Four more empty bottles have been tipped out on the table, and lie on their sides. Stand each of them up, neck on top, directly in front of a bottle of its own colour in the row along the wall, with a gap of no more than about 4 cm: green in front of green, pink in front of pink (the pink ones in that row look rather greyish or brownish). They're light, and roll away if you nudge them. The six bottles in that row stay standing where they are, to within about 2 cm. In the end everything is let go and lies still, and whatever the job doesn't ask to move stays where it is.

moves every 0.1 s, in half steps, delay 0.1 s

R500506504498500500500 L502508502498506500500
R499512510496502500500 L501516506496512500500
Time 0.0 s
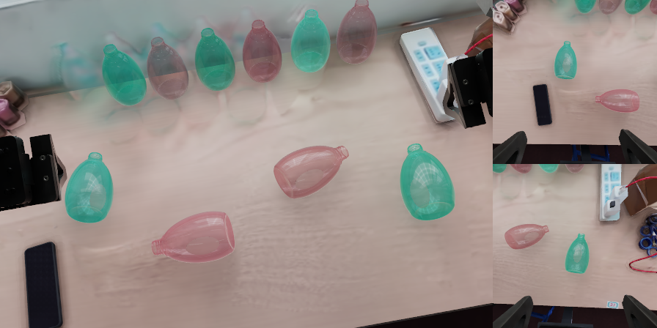C559 R562606330491589544598502518092 L426605310491588547599501516092

R499532524488504497493 L504538513492532499494
R498550536483506494493 L508560519488548497494
R496572550475508491490 L513580526489566495490
R497584556471512488493 L516586530493578493493
R499592560471514486490 L522590531497588492490
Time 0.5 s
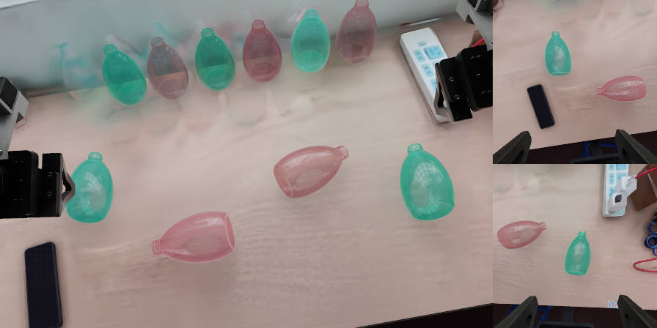C559 R560616337493594532599501517079 L426617311504592538600500491080

R501594559474516485493 L525588529501592490493
R501596557476518485490 L527590524505594489490
R502598553476518483493 L530592518509594489493
R502604549476516483490 L533594512514594488490
R501604544478516481493 L533594508516592486493
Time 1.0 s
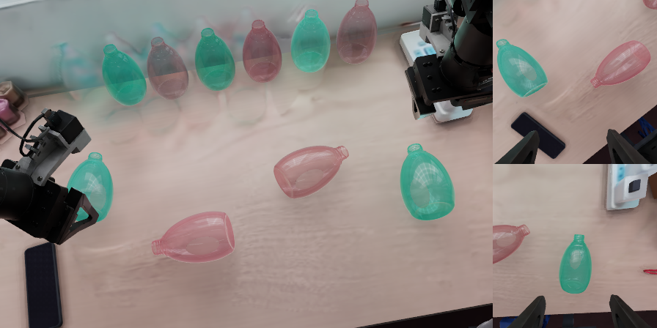C559 R559637348503599513599496510063 L430637314526593525581493442065

R503594537482516482500 L536594502516592484500
R504586529482514482500 L538594499518590484500
R507572521486514484500 L541586495520584484500
R510564515486512486500 L543576493520578482500
R511548509490510487500 L543560495520568482500
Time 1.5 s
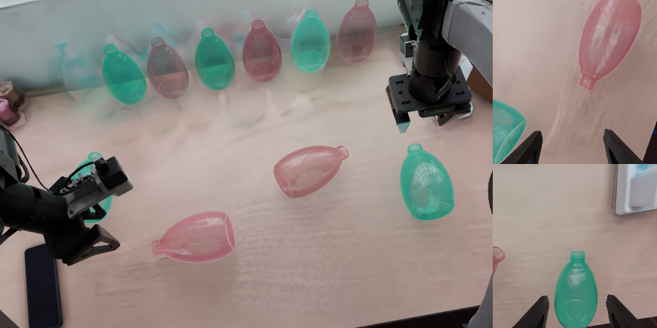C559 R559653355510599502599490505060 L433655313540591514546494411061

R509542505490508487500 L543550495516560484500
R508530503491508489500 L543534495514546484500
R506524499491506491500 L539522495510534485500
R506514499493504491500 L531510492504520484500
R504506499495504493500 L527504491500512486500
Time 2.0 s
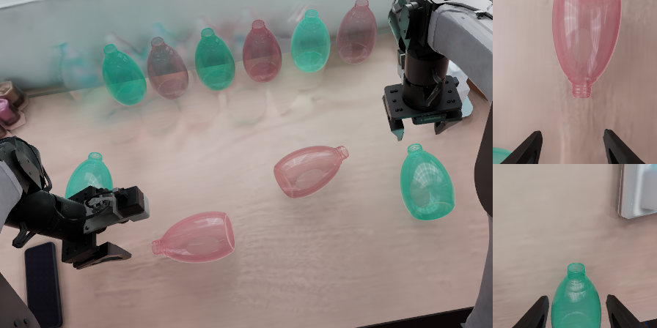C559 R560661356514599497599486502060 L436664313545589509517501401061

R504502499497502494500 L528502489498508486500
R502500498497502494500 L526500487496506485500
R502500498497502494500 L526500487496504485500
R502500496497502496500 L526500487494504485500
R502500496497502496500 L524500485494502487500
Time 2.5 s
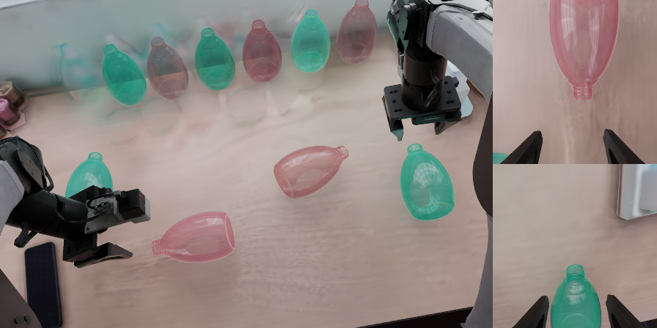C559 R560661356515599498599485501060 L437665314546588509513503401061

R503500492494502497500 L520500484493502489500
R503500492 L514498484493500493500
R501500490 L507498489495500495500
R501500488 L503498492
R501500490 L501500494
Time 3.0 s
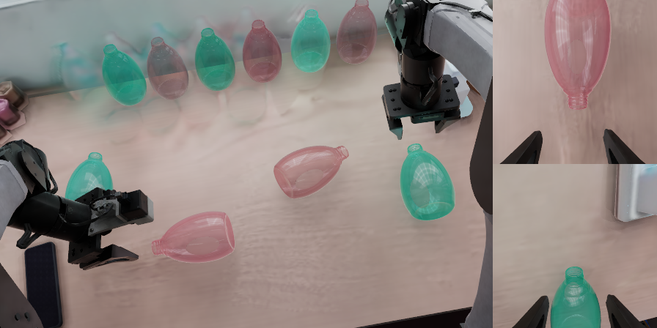C559 R560661357516599497599484500060 L440665313551586507512501401061

R501500494
hold
hold
hold
hold
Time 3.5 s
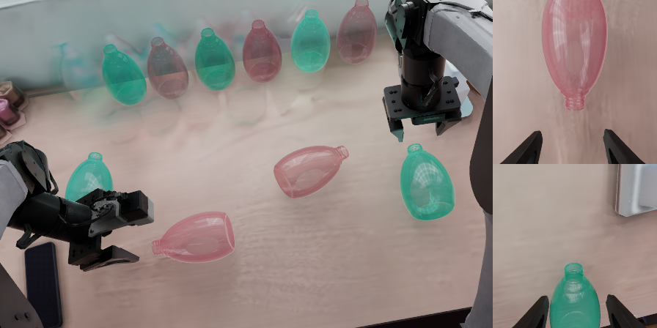C559 R560661356517598495599483501060 L440665312551586506512500401061

R502520500502498500500 L510520501
R504540499 L522538503500498498500
R506562497 L529554508502498498495
R510574501 L530560522506496501495
R511568511506498501485 L520550531510496503486
R510558517508496501485 L516540536512494503488
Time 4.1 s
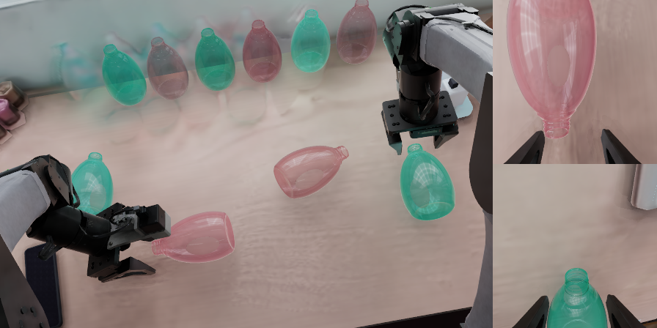C559 R560669353517598492599483501056 L446673308554584501510494401054

R508538517510496501493 L503522537514494504494
R508524515508498501500 L498512532512494503500
R508514513508498501500 L494504530512494503500
R509512511506498501500 L495502524510496503500
R509512509 L497502522508496503500
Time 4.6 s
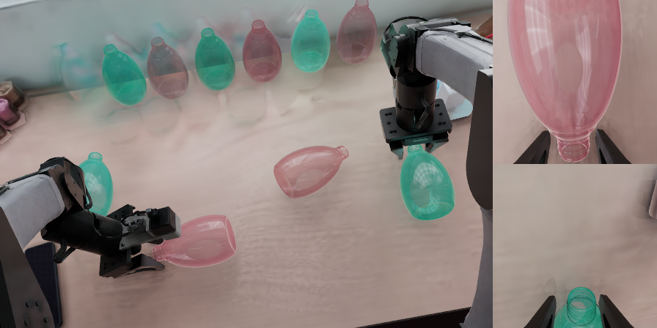C559 R560673354517598494599483502045 L448676310553585503511496401046

R509512507 L498502520508496503500
R509510505 L498500518506496501500
R506506503 L499500512
L499498508
L500498504
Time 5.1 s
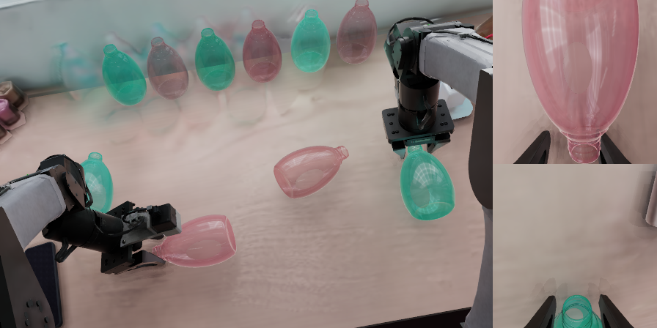C559 R561675355517599496599484502045 L447677313552585506513499401046

hold
hold
hold
R500500498500502500491 L498500500500500500491
R500500498500502500491 L498500500500500500491
R500498498500502500482 L498500500500502500482
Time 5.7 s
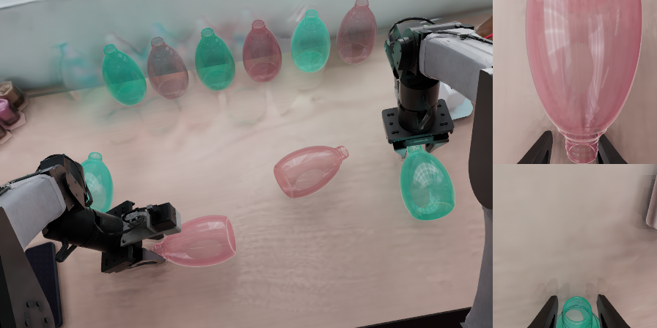C559 R561675355516599496599484503039 L447677313552585507513500401039

R500498500500500500482 L498500500500502500482
R500498500500500500482 L498500500500500500482
R500498500500500500483 L498500500500500500484
R500498500500500500484 L500500500500500502484
R500498500500500500491 L500500500500502500491
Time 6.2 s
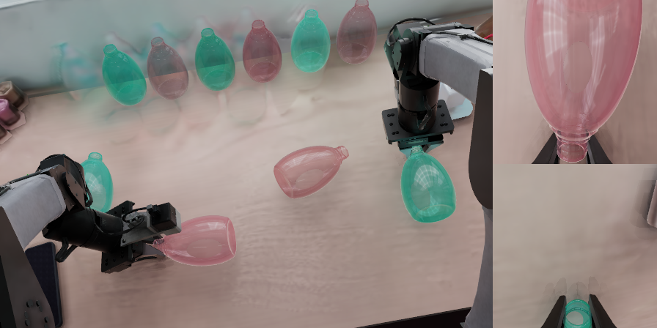C559 R561675355517599496599484503024 L447677313552585507513500401024

R500498500500500500491 L500500500500500500491
R500498500500500500491 L498500500500500502491
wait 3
R500488500 L498490500
R500476500 L498480500
R497458510514496498490 L499464510501504510490
R494440519527494495490 L497450522502508518490
R480412546549488492490 L494434546506512533490
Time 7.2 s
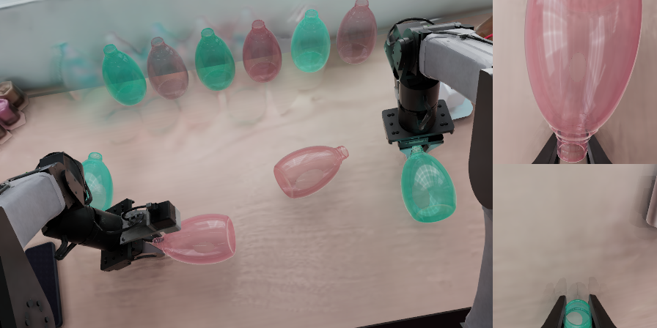C559 R562674355517598496599483503024 L447675314552585506512500401024

R471392571568484490490 L491422559507514543490
R451386601582480492490 L484416579511514554490
R441390618586480493490 L479416590513512558490
R438398627589482495490 L474426594514510564490
R433398631591484497490 L472440595514508566490
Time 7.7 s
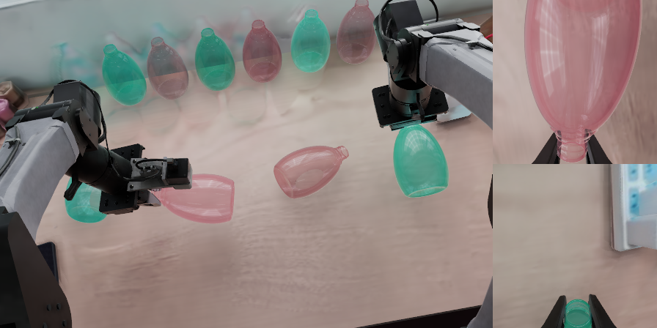C559 R556660365520593532597477505024 L448660333529595514497515401024

R427396630595486502490 L468452595513504570490
R421386631598488506490 L466452599517502575490
R420382623599490512490 L463450602521500577490
R417376617599492516490 L463446602524498580490
R419378603598492520490 L461448600524496584490
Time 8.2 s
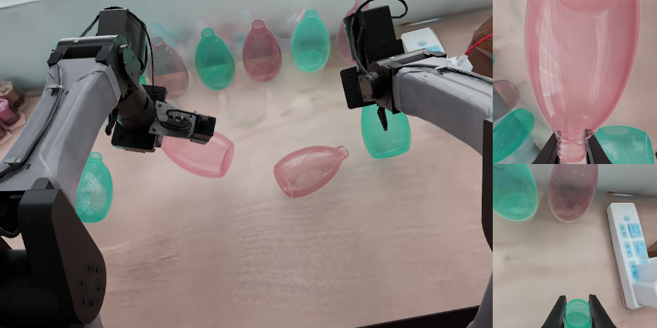C559 R543653382516571569597476503024 L448650355494596526480524405024

R418386591596492522490 L462448598526494586490
R422406573590490523490 L462452592523492588490
R426420557586488525490 L463454584523490590490
R435426540583488526490 L463456574519490593490
R440420529583486528490 L464458562515488593490
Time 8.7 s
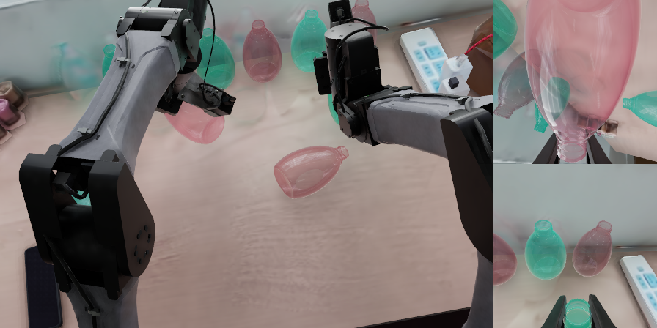C559 R530646395505533594599485500024 L447645375450578539467524409024

R448430516577484528490 L466464548511488588490
R453440504571482525490 L468468532508488582490
R462452495560482522490 L470472514505488569490
R467460492550482516490 L473474509505490557490
R469476490537484511490 L479480505507492541490
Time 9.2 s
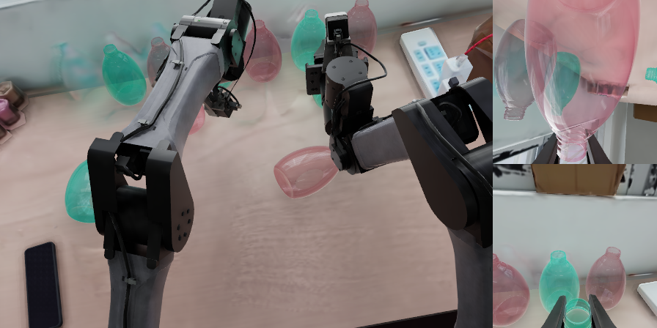C559 R526644398500504600600496500024 L445647382426555538462512408024

R473488491527486507490 L483490504508494529490
R475494491520488504490 L487494504509494523490
R475500489516488504490 L490502503508494519490
R477500489512488501490 L492500503506496515490
R477500491510488501490 L492500503506496515490
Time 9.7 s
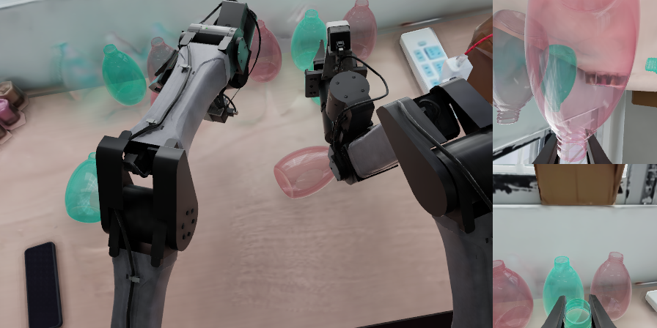C559 R525644398499494600600499501024 L444647382420548537463509408024

R477500491506490501490 L492498503506496515490
R477500491506490501490 L492498503504496513490
R477500491506490501490 L492498503504496513490
R477500491506490501490 L492498503504496513490
R477500493504490500490 L492498503505496511490
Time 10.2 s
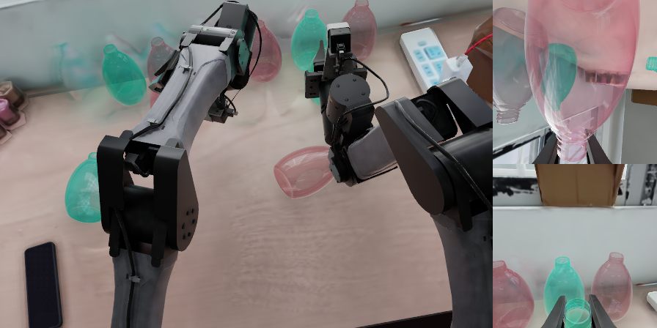C559 R525644397498492600600500502024 L444647382419546537463509408024

R481500494504492499490 L494498501503498508490
R488500497 L496498501501498506490
R496500498
hold
hold
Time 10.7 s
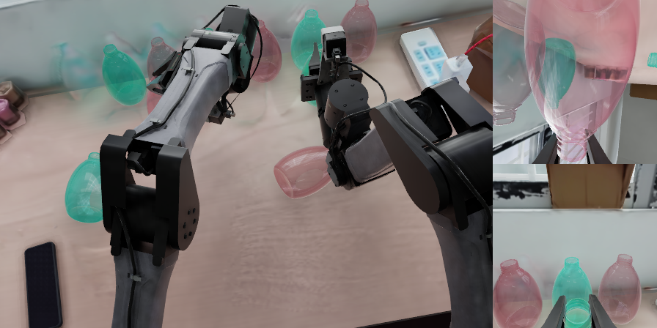C559 R522644396493490599600500507024 L443647382417541536464508407024

hold
hold
hold
hold
hold
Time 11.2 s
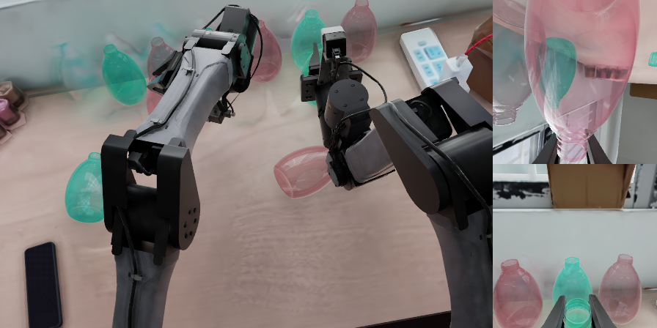C559 R522644396493490599600500507024 L443647383416541536464508407024

hold
hold
hold
hold
hold
hold
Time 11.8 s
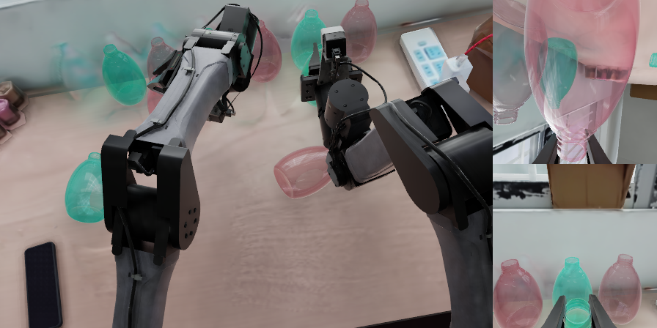C559 R522644396493490599600500507024 L443647383417542537464509407024

hold
R502500500498500500538 L498498498500500500539
R502500500498500500538 L500498498500500500539
R502498502500500500523 L500498498500500500524
R500494502
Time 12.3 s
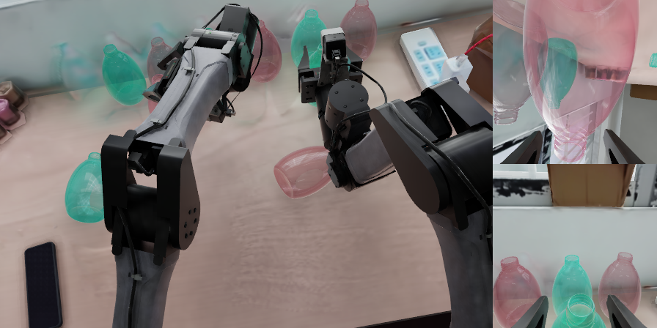C559 R522645396493491599600499507061 L443647383417542537464509407062

R500494502
R500494502
R500494502
R502494502
R500494502
R500494502
R500494502
R500494502
R500494502
R498494502
R500494502
R500494502
R500494502
R498494502
R498496502
hold
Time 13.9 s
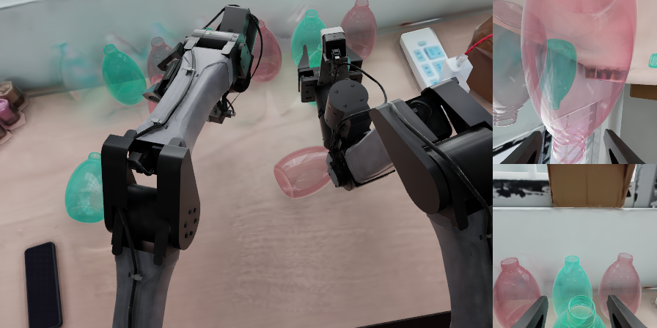C559 R522644396493490599600499507061 L443648383417542537464508407062

L500496500
L500496500
hold
R499496490 L504488497
R500490482 L511482493
R504484468498502502500 L521470491
R506476454 L530456490
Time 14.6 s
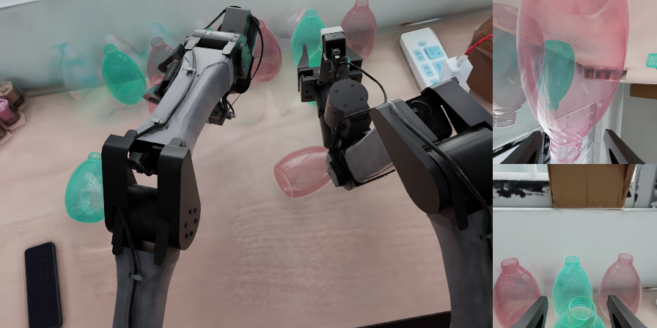C559 R522645396493491599600499507061 L443648382417542536464507407062

R503468456491506511500 L525456493516496488500
R502462466488510519500 L515474492523490479500
R505476472474516529500 L498490488530480466500
R511498473461522535500 L488482486540474453500
R515522474451524538500 L478472485549466444500
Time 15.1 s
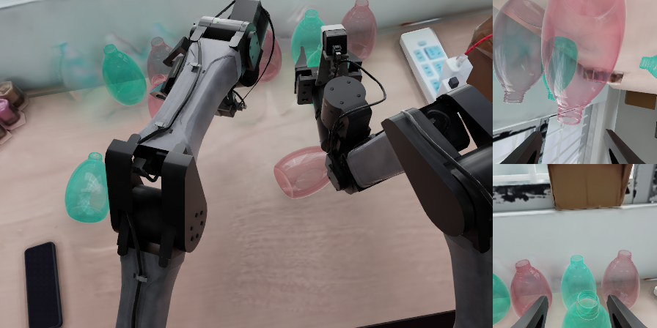C559 R520641391494498600600507506061 L448644380420547537468519407062

R515532474447526538500 L464462483554458438500
R518536472445528537500 L448468479552450438500
R520536466445528537500 L442484477546446437500
R522536454443528537500 L442496477542444439500
R525538447441528537500 L444496477542442437500
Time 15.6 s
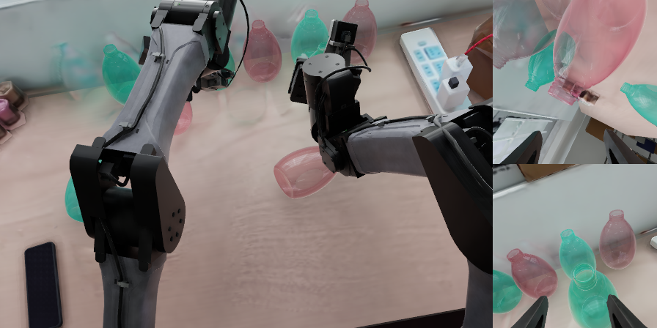C559 R521646387502530595595528489061 L441641376429563531504548412062

R528538435439528537500 L444492477544440439500
R529538427437528537500 L443490475544436441500
R530536417435528536500 L443500471537434442500
R531534409433528536500 L443516469531432443500
R538532404431530536500 L446536467525430443500
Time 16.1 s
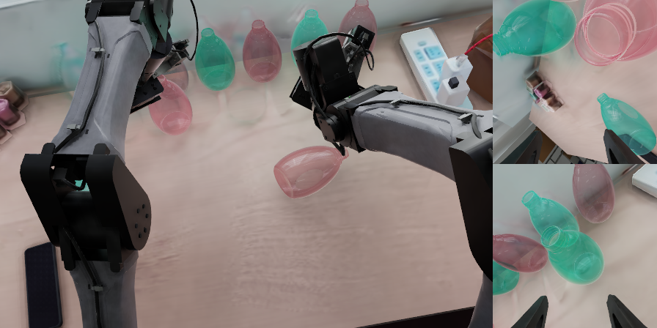C559 R522653377503566575583540462061 L427642370445581521557555439062

R541528398429532536500 L448544465521430444500
R537524398429534536500 L454550466519428446500
R533522395427534533500 L458552467517426448500
R528522403430534532500 L467556474514430451500
R525526408432532530500 L474564479510434455500
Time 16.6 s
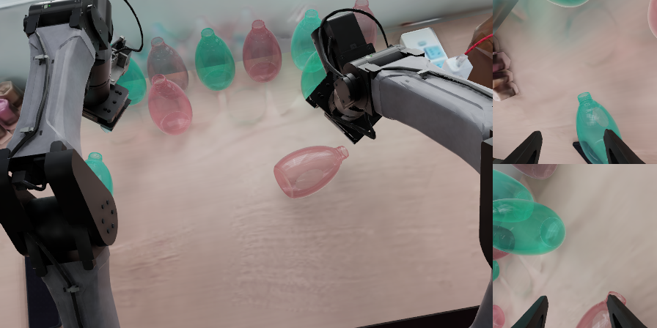C559 R527656365497588547567537436061 L416650363462592510588539473062

R520534422437530524500 L484566486507444463500
R515542429441526521500 L491572491502452466500
R509536443452518514500 L499572496499464472500
R508526451463514509500 L500566502497474477500
R509516463473510503500 L500558504496482483500
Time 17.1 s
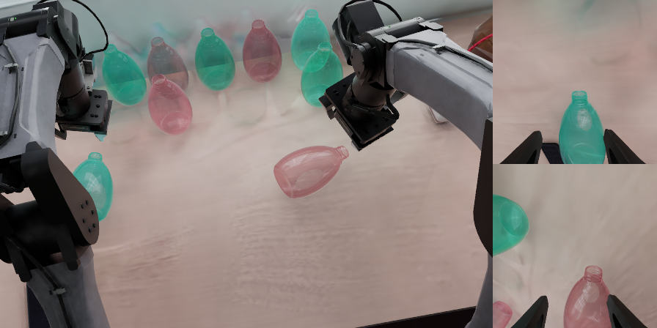C559 R529659357486597521551525418061 L412656359477597505597523504062

R510514469480508500500 L499550506496490487500
R513514475484506498500 L497538506497492492500
R513514477486506496500 L495532505499494494500
R515514478486504496500 L495532505499496494500
R515514478486504496500 L495532505497496494500
